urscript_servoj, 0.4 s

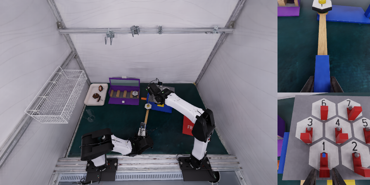R joints 39 108 99 -53 32 42, 410 -90 204, 64 -16 -75, -24 -97 0, 25. L joints -75 94 30 18 -49 -43, 208 23 61, 85 -24 -47, -24 -97 7, 20. Camera -133 64 887, 66 -1 -75, -2 -100 0
servoj([0.6834, 1.8828, 1.7247, -0.9251, 0.5578, 0.7414]) # right
rq_move(186) # right
servoj([-1.3098, 1.6468, 0.5214, 0.3128, -0.8555, -0.7518]) # left
rq_move(199) # left

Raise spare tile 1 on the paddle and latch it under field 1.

servoj([0.6828, 1.8818, 1.7235, -0.9244, 0.5566, 0.7416]) # right
rq_move(233) # right
servoj([-1.3914, 1.8004, 0.7629, 0.0256, -0.9154, -0.8232]) # left
rq_move(229) # left
